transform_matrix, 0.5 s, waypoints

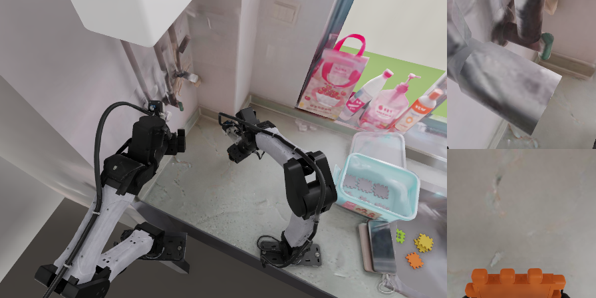R 342 -42 69, 21 30 -93, 70 -71 -7, 54. L 277 177 302, 84 0 -55, 0 -100 0, 92. Camera -139 -15 928, 50 2 -86, 4 -100 0
right matrix: 0.684 0.699 0.207 0.342 0.637 -0.711 0.298 -0.042 0.355 -0.072 -0.932 0.069; gripper: 0.054
left matrix: 0.547 0.001 0.837 0.277 -0.003 -1.000 0.003 0.177 0.837 -0.004 -0.547 0.302; gripper: 0.092

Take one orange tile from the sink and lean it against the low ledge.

right matrix: 0.325 0.878 0.353 0.428 0.493 -0.475 0.729 0.028 0.807 -0.063 -0.587 0.077; gripper: 0.044
left matrix: 0.546 0.000 0.838 0.277 -0.004 -1.000 0.003 0.177 0.838 -0.005 -0.546 0.303
